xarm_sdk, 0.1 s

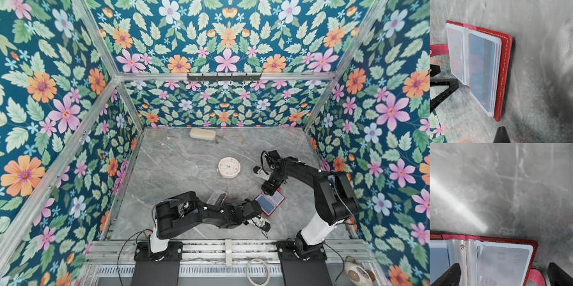R 281 -228 36, 2 2 -100, 74 -67 0, 82. L 176 -121 39, 46 -53 -71, -55 45 -70, 0. Camera -110 62 911, 62 0 -78, 0 -100 0
right.set_servo_cartesian([280.9, -227.9, 36.2, 179.8, -1.5, 48.2])
right.set_gripper_position(729)
left.set_servo_cartesian([175.9, -120.9, 39.3, -135.1, -5.1, -134.0])
left.set_gripper_position(0)

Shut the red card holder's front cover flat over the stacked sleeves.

right.set_servo_cartesian([277.5, -229.7, 56.9, 180.3, -0.7, 48.1])
right.set_gripper_position(735)
left.set_servo_cartesian([175.9, -121.0, 39.4, -135.1, -5.0, -133.9])
